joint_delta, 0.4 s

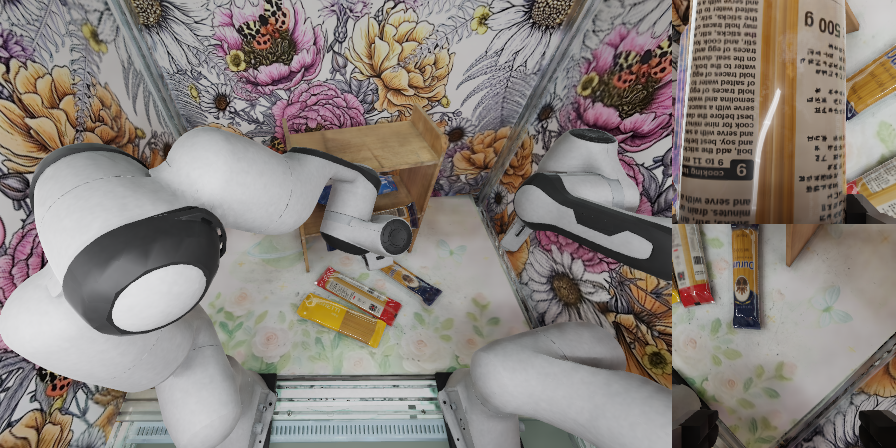R joints 14 -45 -29 -159 -22 116 0, 309 -394 319, 0 0 -100, 74 -67 0, 78. L joints -56 -4 9 -144 69 141 14, 378 -15 245, 64 16 -75, -71 -25 -66, 58. Camera -131 58 881, 65 -1 -76, -1 -100 0

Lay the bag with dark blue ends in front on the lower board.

R500500500500500500500499 L516479517490543537522489
